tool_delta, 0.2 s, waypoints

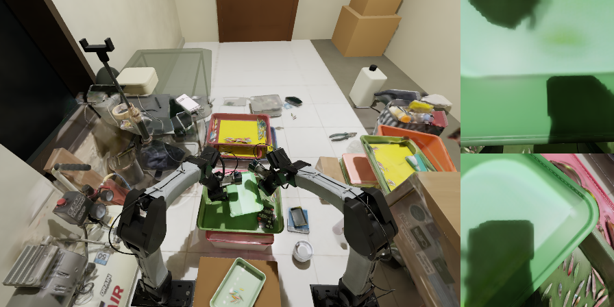R 105 744 446, -44 86 26, 60 7 80, 0. L -48 737 414, 41 91 6, 15 -1 -99, 61. Camera 1041, -2 76 65, 100 3 0

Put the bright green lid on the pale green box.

R487452490504504504500 L514537492492512513499
